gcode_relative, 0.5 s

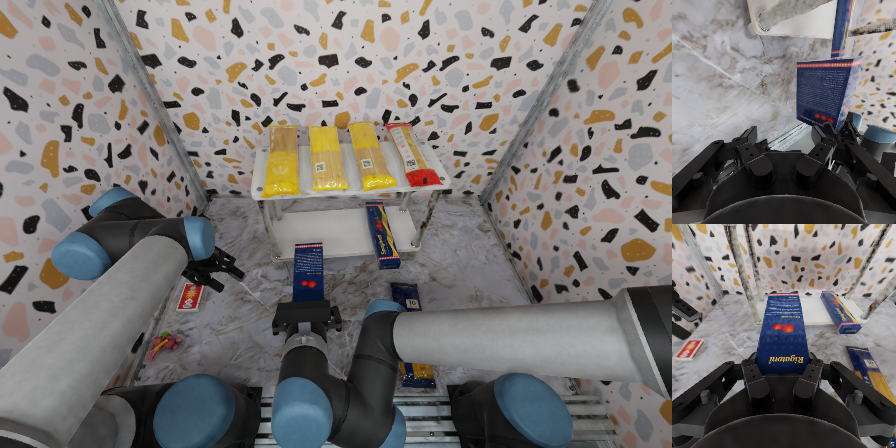R 198 113 204, 79 4 -62, 5 -100 0, 62. L 255 305 201, -22 -65 -73, -3 -74 67, 85. Camera -56 64 794, 64 -2 -77, -1 -100 2

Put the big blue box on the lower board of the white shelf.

T1 G91 G1 X9.4 Y0.8 Z0.4 A0.0 B0.0 C0.0 S23.7
T2 G91 G1 X0.3 Y0.0 Z-0.1 A0.0 B0.0 C0.0 S84.9
